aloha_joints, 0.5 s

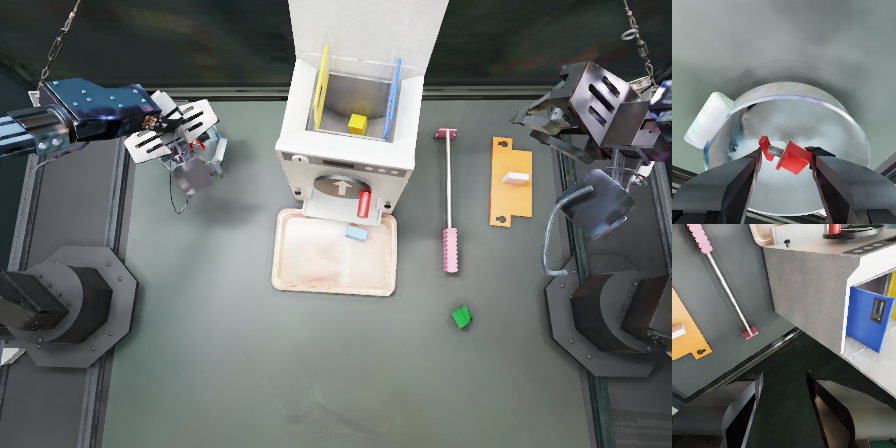R joints -33 -32 24 -11 63 -99, 212 -223 278, 37 41 -83, 26 81 52, 35. L joints 52 4 35 16 46 103, 295 287 36, 17 8 -98, -50 87 -1, 37. Camera -5 0 703, 22 2 -98, 1 -100 -1
[0.914, 0.072, 0.613, 0.272, 0.799, 1.792, 0.68, -0.580, -0.567, 0.422, -0.189, 1.101, -1.730, 0.64]

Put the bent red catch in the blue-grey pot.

[0.913, 0.089, 0.620, 0.279, 0.790, 1.772, 0.00, -0.580, -0.567, 0.422, -0.189, 1.101, -1.730, 0.66]
